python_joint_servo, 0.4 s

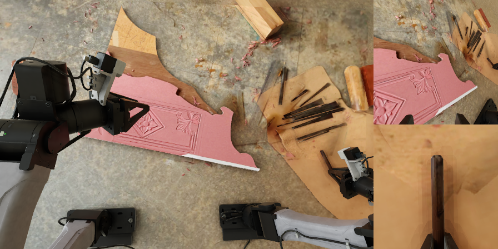R joints -80 110 68 -52 -24 -102, 126 -523 20, 39 15 -91, 35 -94 -1, 10. L joints -4 72 65 -48 46 2, 290 92 240, 34 -74 -58, -48 -67 56, 41. Camera 145 14 702, 21 -7 -97, -2 -100 6
right.servo_j([-1.399, 1.921, 1.179, -0.914, -0.413, -1.774])
right.gripper.move(0.010)
left.servo_j([-0.071, 1.255, 1.128, -0.833, 0.805, 0.041])
left.gripper.move(0.041)

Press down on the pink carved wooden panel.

right.servo_j([-1.396, 1.914, 1.187, -0.926, -0.412, -1.771])
right.gripper.move(0.029)
